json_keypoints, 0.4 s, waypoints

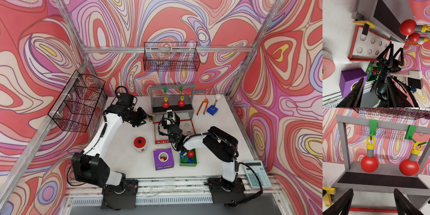R 390 8 180, 100 7 -1, 7 -99 10, 71. L 311 149 241, 30 -59 -75, 35 -66 66, 40. Camera -140 69 891, 64 -1 -77, -2 -100 -1
{"right": {"points": [270.7, -1.1, 181.1, 387.1, 52.6, 176.0, 393.6, -37.4, 184.8]}, "left": {"points": [274.8, 219.1, 331.4, 321.8, 128.7, 261.2, 300.6, 168.9, 221.3]}}

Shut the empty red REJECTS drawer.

{"right": {"points": [239.0, -51.5, 189.5, 346.9, 5.9, 149.6, 361.3, -83.3, 166.1]}, "left": {"points": [268.5, 198.6, 298.2, 341.1, 123.1, 232.1, 330.3, 170.7, 194.5]}}
